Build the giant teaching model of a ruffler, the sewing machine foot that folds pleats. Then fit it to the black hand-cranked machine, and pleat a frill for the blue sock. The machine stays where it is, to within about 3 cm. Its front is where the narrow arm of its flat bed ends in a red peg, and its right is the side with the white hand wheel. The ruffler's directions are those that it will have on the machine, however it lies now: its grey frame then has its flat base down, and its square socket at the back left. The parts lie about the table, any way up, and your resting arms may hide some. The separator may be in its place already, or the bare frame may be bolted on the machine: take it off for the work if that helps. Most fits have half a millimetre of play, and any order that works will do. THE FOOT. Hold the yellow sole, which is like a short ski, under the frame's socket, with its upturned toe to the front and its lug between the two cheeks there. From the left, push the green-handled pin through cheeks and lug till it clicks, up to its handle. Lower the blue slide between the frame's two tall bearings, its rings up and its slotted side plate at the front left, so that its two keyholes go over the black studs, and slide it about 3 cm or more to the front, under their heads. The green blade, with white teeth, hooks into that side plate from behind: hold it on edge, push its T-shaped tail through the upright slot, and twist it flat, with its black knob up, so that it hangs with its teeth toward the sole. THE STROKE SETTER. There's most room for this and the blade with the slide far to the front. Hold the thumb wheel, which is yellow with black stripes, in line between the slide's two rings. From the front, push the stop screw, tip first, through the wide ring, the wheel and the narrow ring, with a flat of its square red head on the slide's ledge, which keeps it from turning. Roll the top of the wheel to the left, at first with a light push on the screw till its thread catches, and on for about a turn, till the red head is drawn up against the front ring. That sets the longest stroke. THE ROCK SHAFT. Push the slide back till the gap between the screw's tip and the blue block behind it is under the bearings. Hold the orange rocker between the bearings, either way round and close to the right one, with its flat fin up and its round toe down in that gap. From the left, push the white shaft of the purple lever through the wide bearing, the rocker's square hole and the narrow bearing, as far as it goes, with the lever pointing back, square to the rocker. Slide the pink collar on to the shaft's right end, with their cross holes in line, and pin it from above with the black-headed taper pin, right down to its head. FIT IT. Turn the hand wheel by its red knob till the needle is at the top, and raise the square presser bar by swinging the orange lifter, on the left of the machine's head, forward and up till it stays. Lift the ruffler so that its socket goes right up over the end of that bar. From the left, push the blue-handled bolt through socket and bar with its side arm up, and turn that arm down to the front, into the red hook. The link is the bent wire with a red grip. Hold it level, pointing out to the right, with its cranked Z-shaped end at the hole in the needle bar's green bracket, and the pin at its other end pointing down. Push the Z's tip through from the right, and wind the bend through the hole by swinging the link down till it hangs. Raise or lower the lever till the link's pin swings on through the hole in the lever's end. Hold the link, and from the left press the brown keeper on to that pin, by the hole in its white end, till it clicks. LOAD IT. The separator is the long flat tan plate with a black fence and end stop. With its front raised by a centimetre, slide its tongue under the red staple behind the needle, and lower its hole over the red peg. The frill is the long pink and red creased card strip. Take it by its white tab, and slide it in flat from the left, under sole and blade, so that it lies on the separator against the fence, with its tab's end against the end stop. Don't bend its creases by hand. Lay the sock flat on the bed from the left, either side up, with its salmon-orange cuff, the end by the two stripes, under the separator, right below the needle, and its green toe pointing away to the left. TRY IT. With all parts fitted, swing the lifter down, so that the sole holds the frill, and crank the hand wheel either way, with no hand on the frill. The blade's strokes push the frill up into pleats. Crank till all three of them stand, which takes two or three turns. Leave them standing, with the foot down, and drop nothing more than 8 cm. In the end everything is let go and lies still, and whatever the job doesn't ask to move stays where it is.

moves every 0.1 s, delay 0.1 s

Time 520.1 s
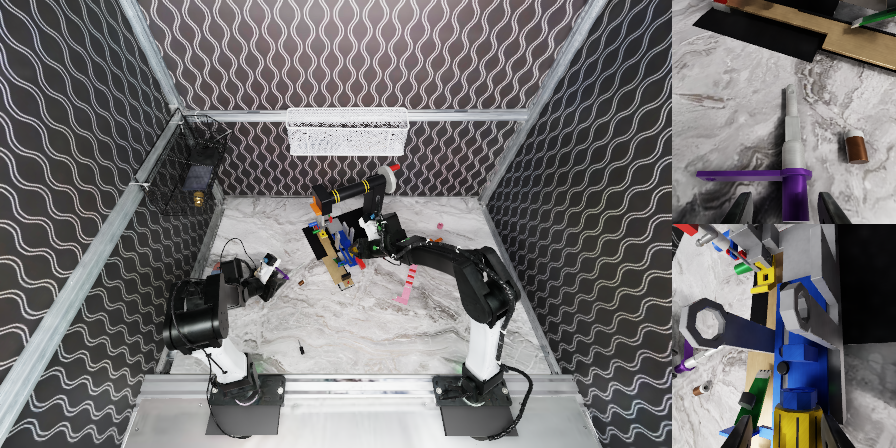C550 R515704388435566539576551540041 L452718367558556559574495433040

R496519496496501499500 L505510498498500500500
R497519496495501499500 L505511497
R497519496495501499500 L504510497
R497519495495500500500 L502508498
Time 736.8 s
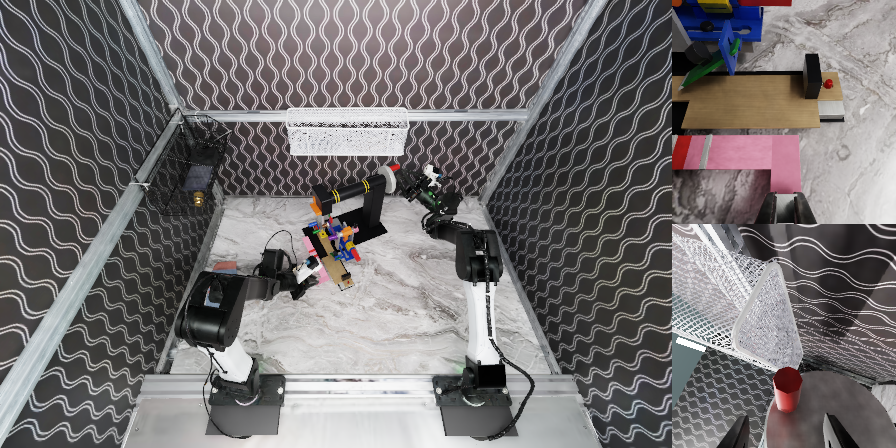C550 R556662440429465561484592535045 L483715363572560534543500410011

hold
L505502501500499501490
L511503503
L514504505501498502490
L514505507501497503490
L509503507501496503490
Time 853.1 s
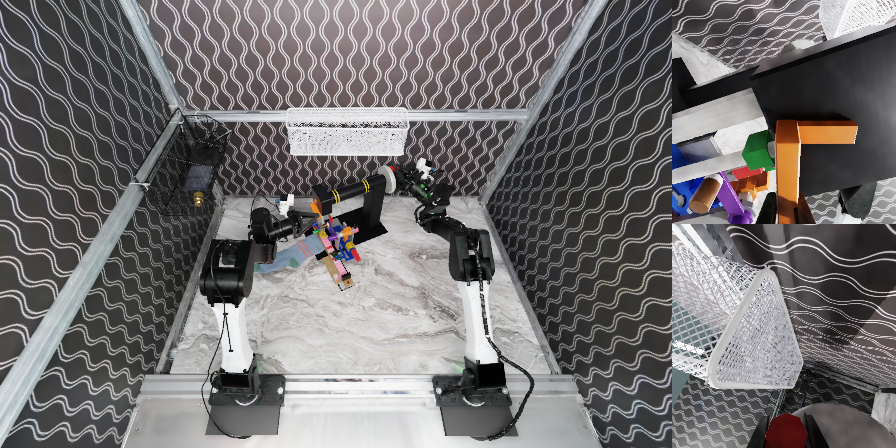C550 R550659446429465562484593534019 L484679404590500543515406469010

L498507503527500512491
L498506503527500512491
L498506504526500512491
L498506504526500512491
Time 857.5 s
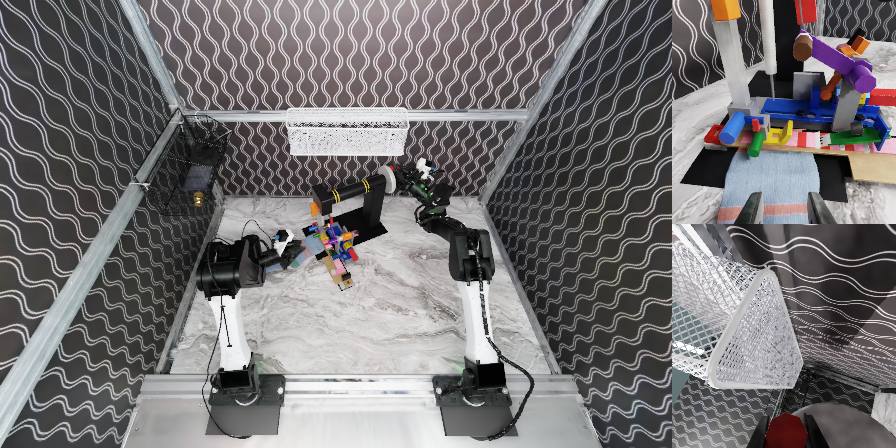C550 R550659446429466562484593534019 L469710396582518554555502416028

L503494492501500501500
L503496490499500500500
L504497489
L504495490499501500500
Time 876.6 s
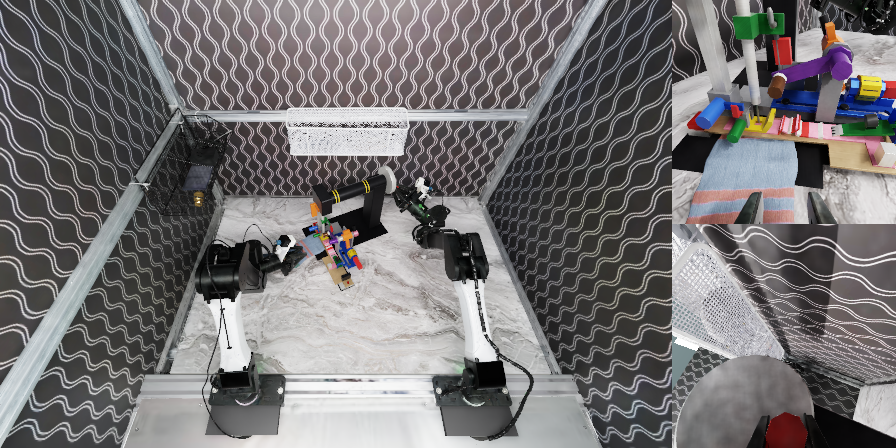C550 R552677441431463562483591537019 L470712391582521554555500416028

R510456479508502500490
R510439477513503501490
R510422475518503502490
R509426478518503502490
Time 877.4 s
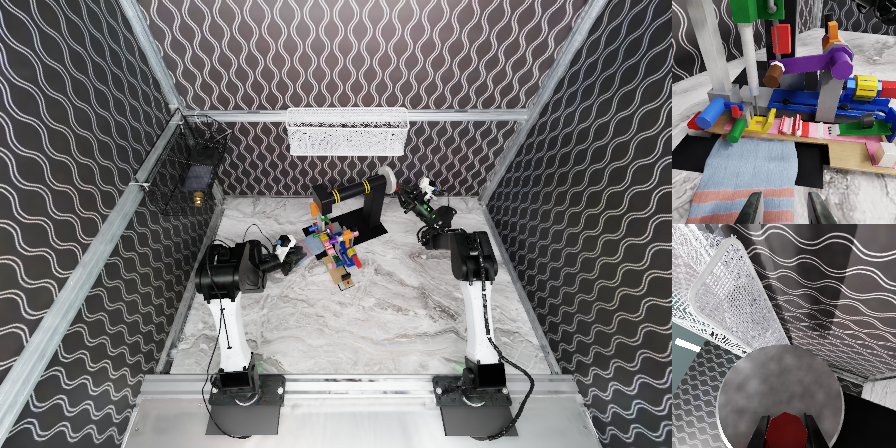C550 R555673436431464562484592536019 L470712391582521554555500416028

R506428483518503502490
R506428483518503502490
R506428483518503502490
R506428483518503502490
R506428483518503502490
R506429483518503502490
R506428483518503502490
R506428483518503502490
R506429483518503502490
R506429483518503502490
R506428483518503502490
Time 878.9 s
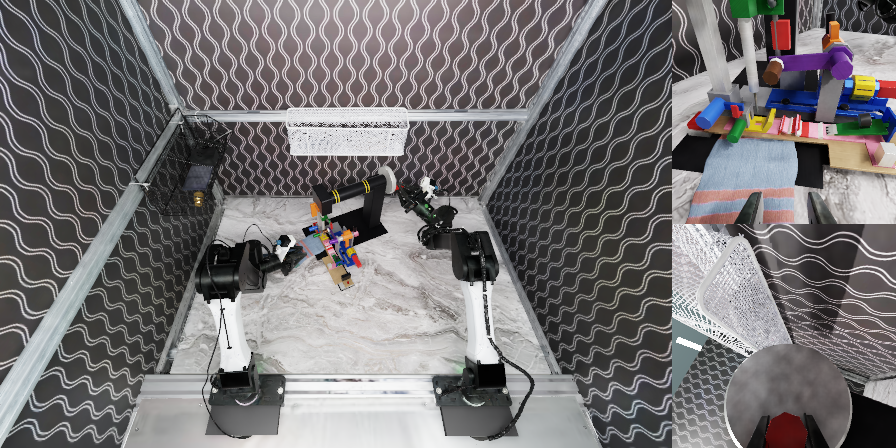C550 R555672436430463562484592536019 L470712391582521554555500416028

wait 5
R500490499502501500490
R499482497503501500490
R503460491511503501490
R506438484518504502490
R507430482520504502490
R507431482520504502490
R506426480521504502490
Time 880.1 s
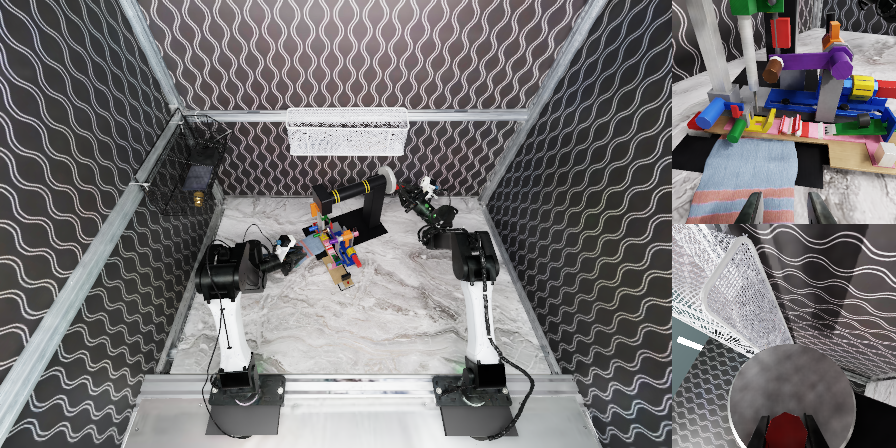C550 R555670435430462561483591537019 L470712391582521554555500416028

R504431483519504501490
R502436484517503501490
R500442489514502501490
R498446494511502500490
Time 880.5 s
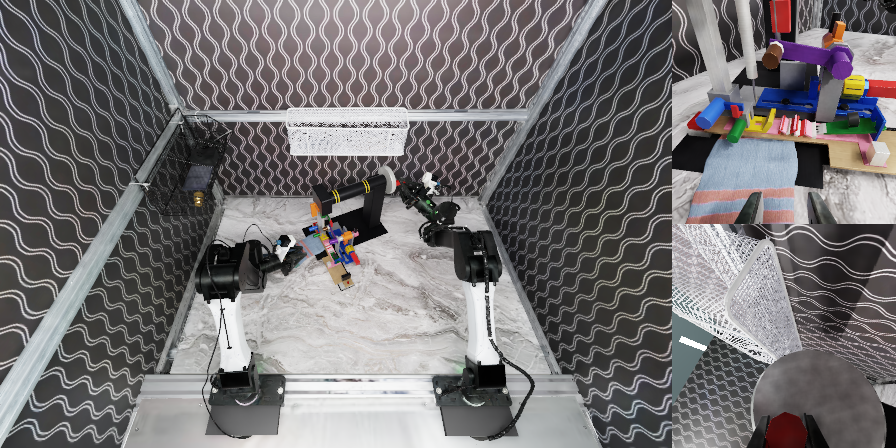C550 R555666435431462561483591537019 L470712391582521554555500416028

R496453501507502500490
R494462506504501499490
R495468505503501499490
R495475507501501499490
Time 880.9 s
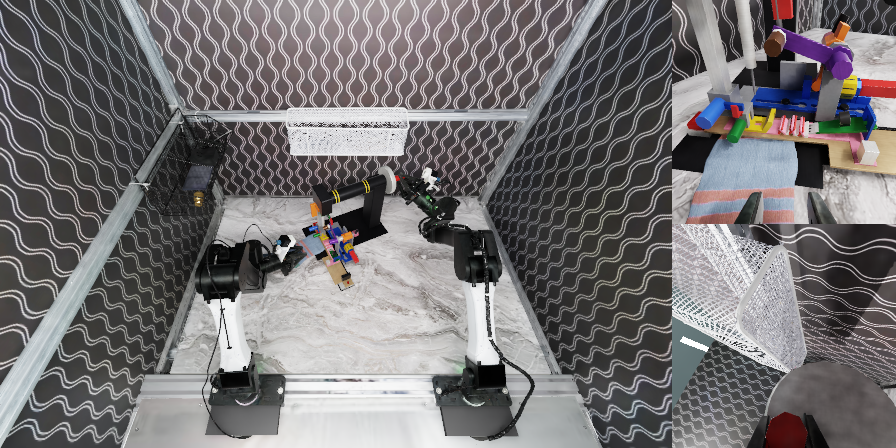C550 R554662438431462561483591538019 L470712391582521554555500416028

R495481507500501499490
R494485508
R495488507500501499490
R495490508500501499490
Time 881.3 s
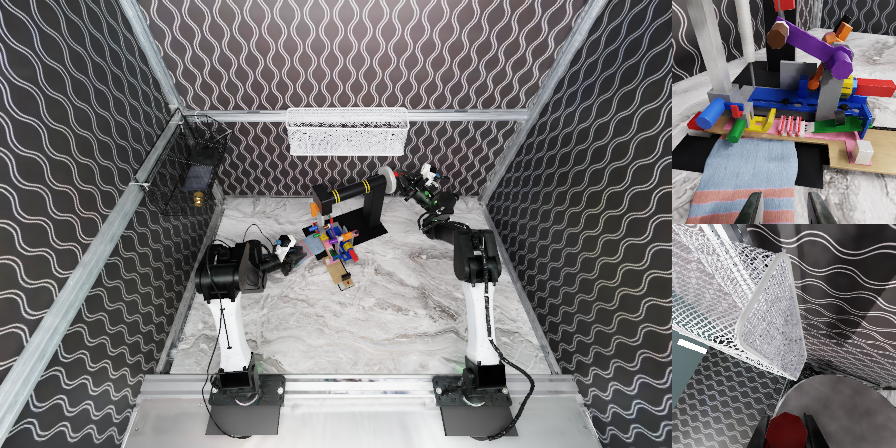C550 R553660440430464562484592536019 L470712391582521554555500416028

R494492508
R494494509500501500490
R494496509
R495497508500501500490
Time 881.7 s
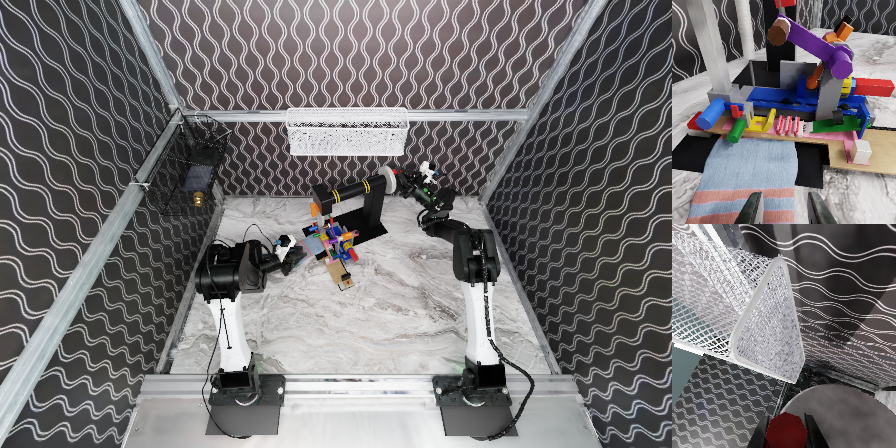C550 R552659442430465562485593535019 L470712391582521554555500416028

R496498506
R497498504
R497498503
R497498503
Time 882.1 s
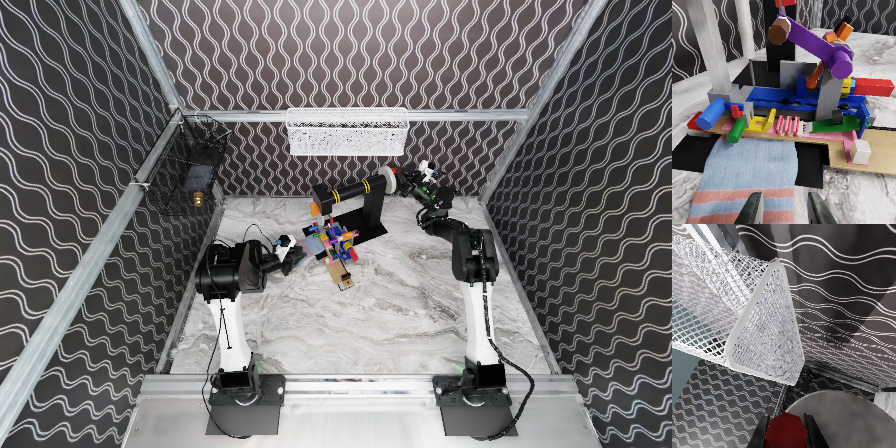C550 R551659443430465562485593534019 L470712391582521554555500416028

R497498503
R497498502
R498498501
R498498500
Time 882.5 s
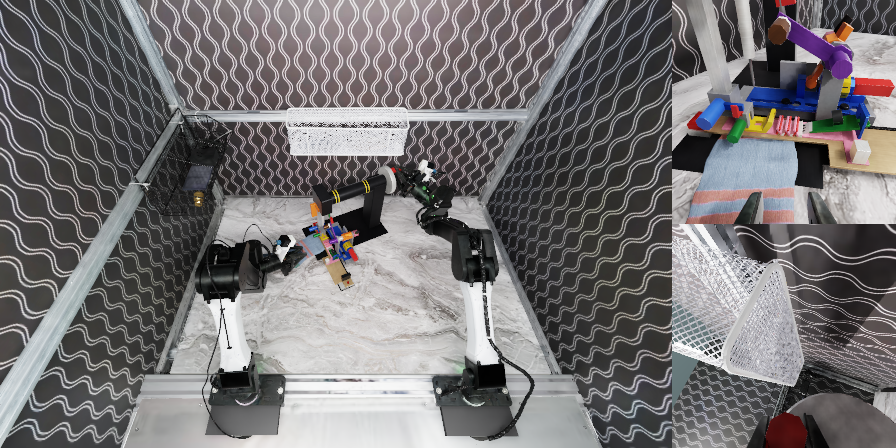C550 R551659443430466563485593534019 L470712391582521554555500416028

R498499500
R498498500
R498498500
R498499500
R498498500
R499499500
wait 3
R497500503
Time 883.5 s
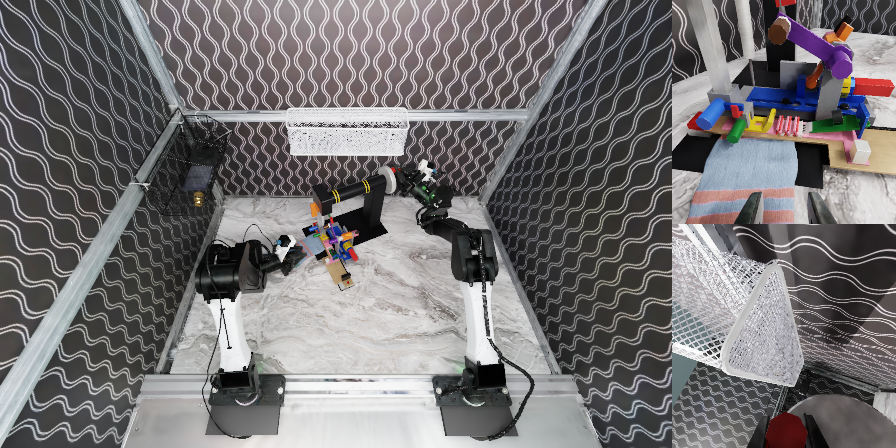C550 R551659444430466563485593534019 L470712391582521554555500416028

R496501506
R495501508
R496502507
R496502507
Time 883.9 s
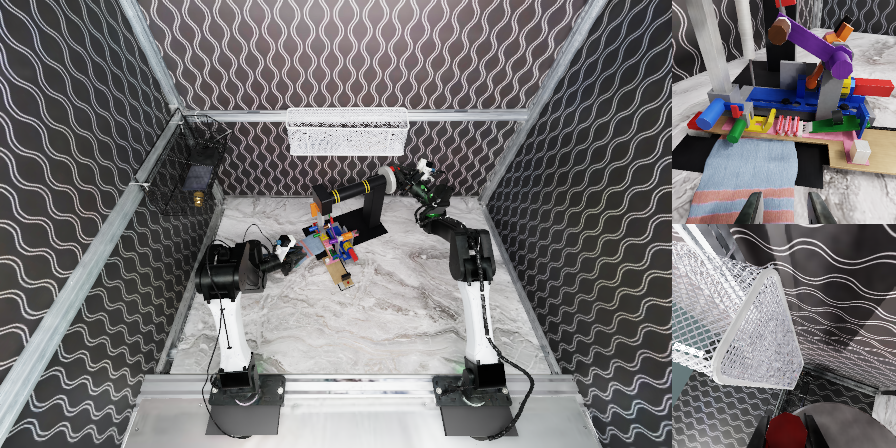C550 R550659446430465563485593535019 L470712391582521554555500416028

R495502507
R495502507
R497501505
R498500502
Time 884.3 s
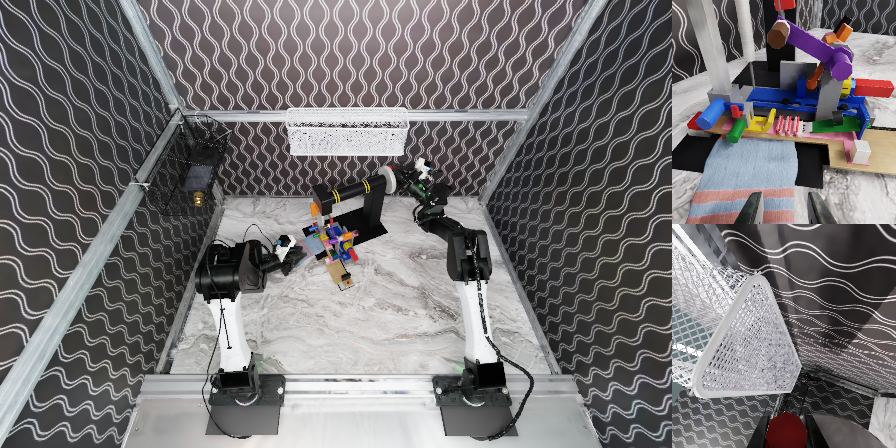C550 R549660448430465563485593534019 L470712391582521554555500416028

R498499501
hold
hold
hold
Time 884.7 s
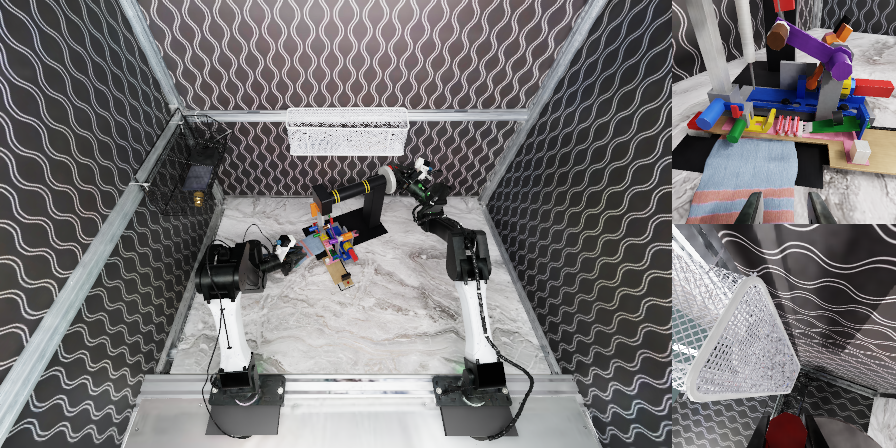C550 R549660448430465563485593534019 L470712391582521554555500416028

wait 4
R499499500
hold
hold
R498499500500500500528
R499499500500500500528
R501501501498499501520
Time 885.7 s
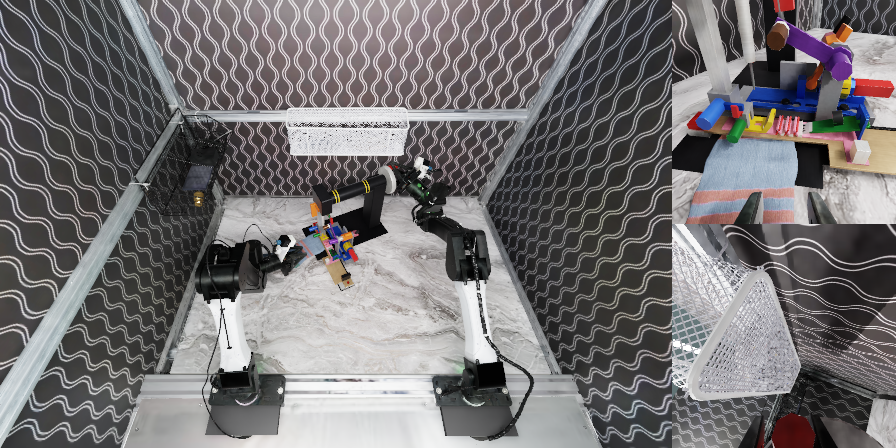C550 R547658447430463561486591539036 L470712391582521554555500416028

R512513505492499501500
R512513505492498501500
R511513505492498501500
R516511499495498501500 L497499497499501500500
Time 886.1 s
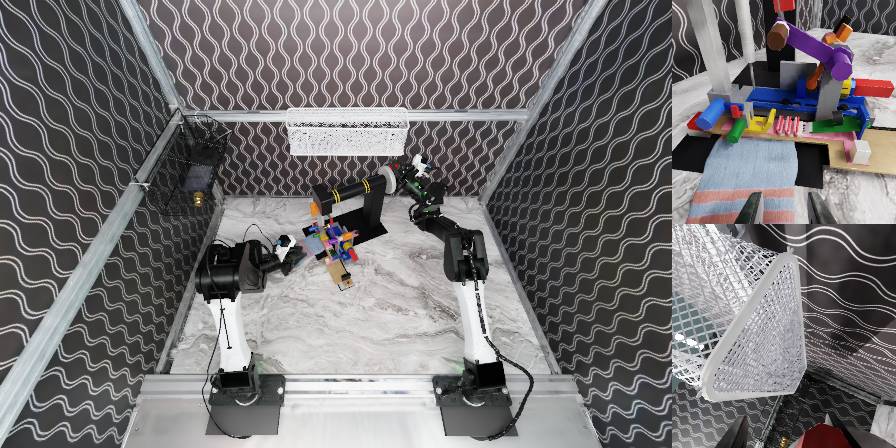C550 R545656447430462560486590541046 L470712391582521554555500416028

R520509494498498501500 L495498495497501500500
R526512489 L490492492497501499500
R529512486 L488487491
R528505489499502501500 L488490492
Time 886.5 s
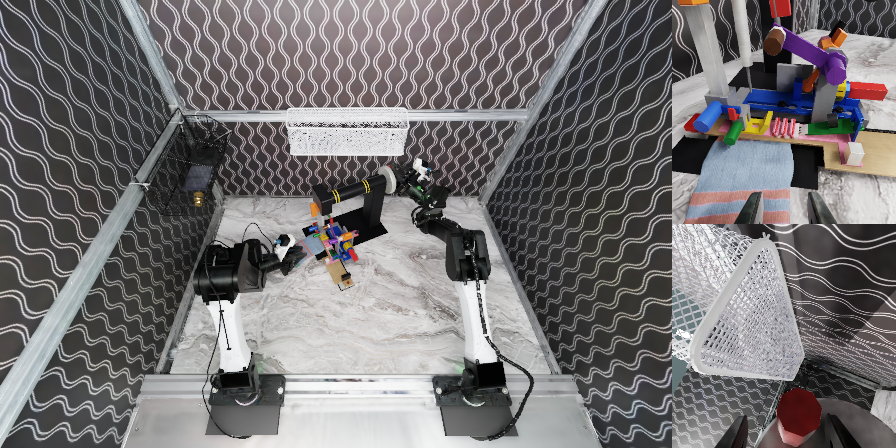C550 R547662444427464558484591537046 L470710390582521553554499416028

R528494489501503501500 L490493491
R526485489503504502500 L492497491497501500500
R524484489503504502500 L492497490496501500500
R523487491503504502500 L492496492
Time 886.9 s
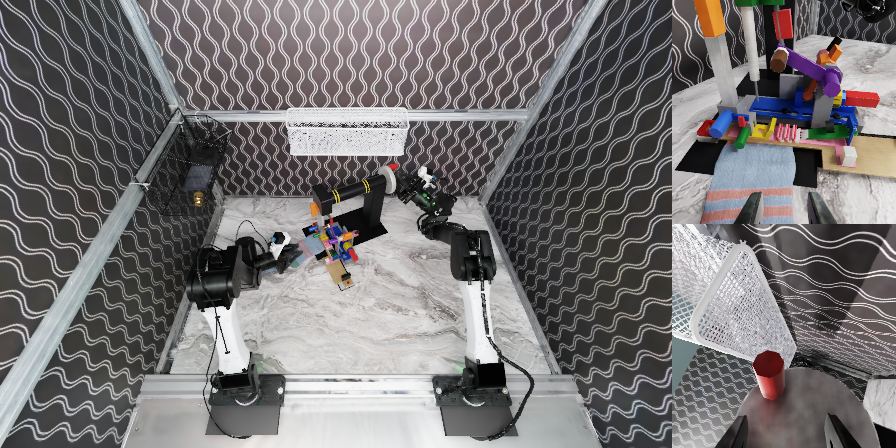C550 R553666441426465558484592535046 L467705389582521553554499416028

R520491495502504501500 L494499493
R520494498500504501500 L495500494498500500500
R519495500499505501500 L494500495499500501500
R520496501498505502500 L493498497500499501500
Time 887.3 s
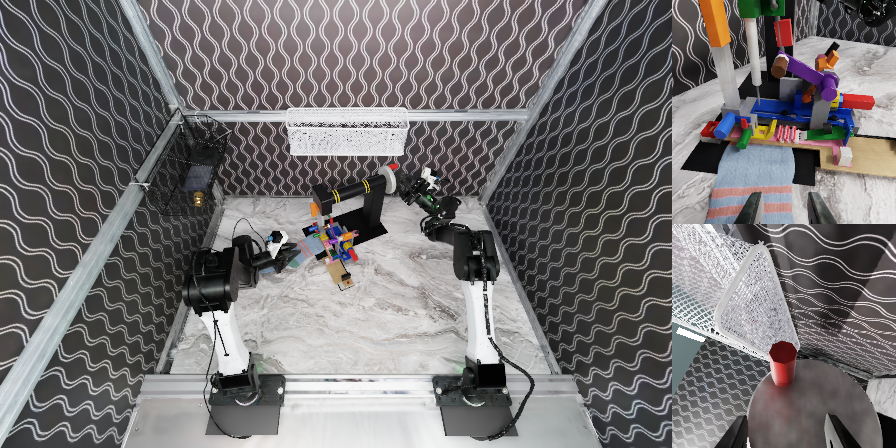C550 R555666439426464557484592537046 L466703388582521552554499416028

R520496501498505502500 L493496497
R520496501498505502500 L493496498501499500500
R518495501498505501500 L495499497
R516492502499505501500 L496501497
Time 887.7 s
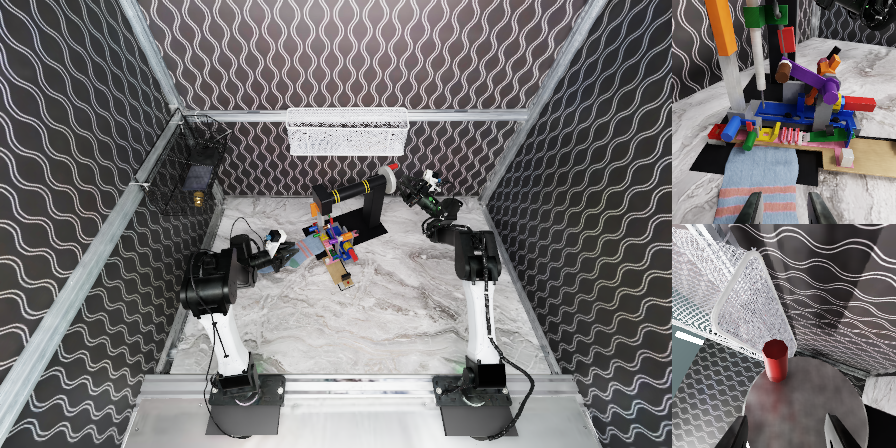C550 R557668438427465558484592535046 L465702388582521554555501416028

R514490502500505501500 L497501497
R514490502500505501500 L497501497
R513491502500505501500 L497501497
R513491503499505501500 L497501497
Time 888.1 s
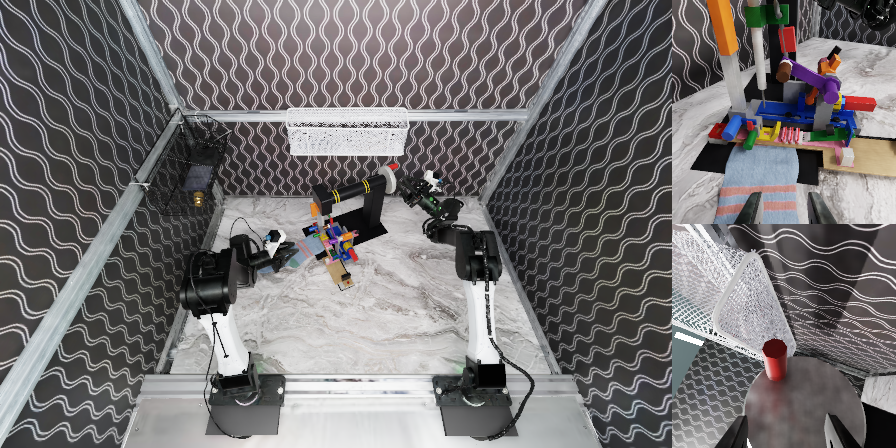C550 R558668438427466559484593535046 L464702388582521554555500416028

R512492503500505501500 L497500498
R510495504499504501500 L498499499
R506501504499503501500
R502505504498502501500
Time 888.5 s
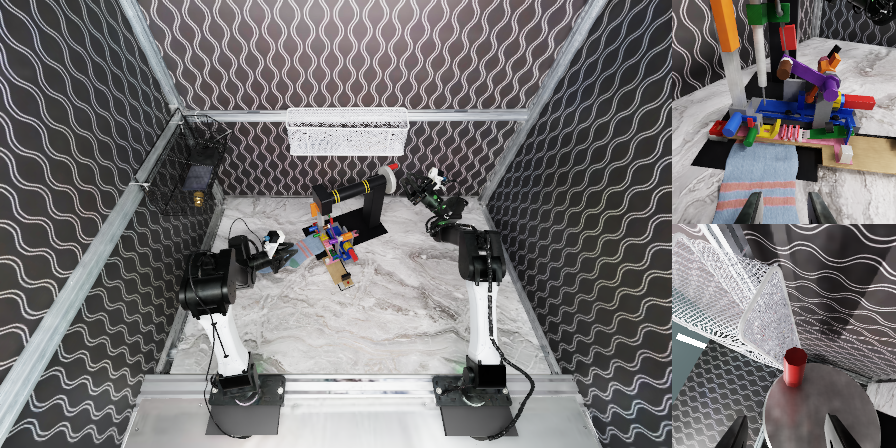C550 R560664438429464560485592537046 L464702388582521554555500416028

R500506503
R499505502
R499505501
R499504500
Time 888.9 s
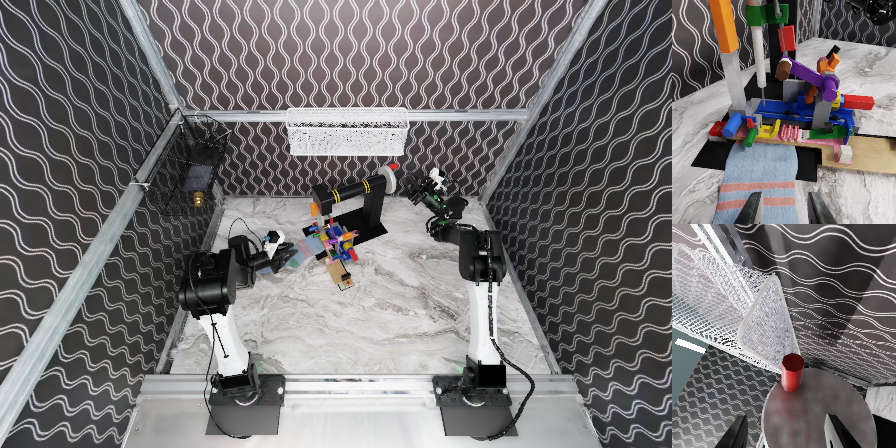C550 R561664439430465562485592536046 L464702388582521554555500416028

R499504500
R499504500
R499503500
R499503500
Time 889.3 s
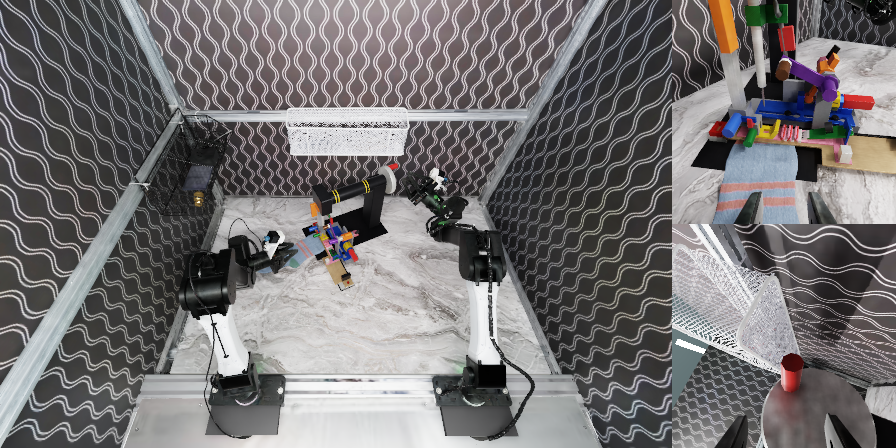C550 R561664439430465562485592536046 L464702388582521554555500416028

R500503500
R500503500
R500503500
R499503500
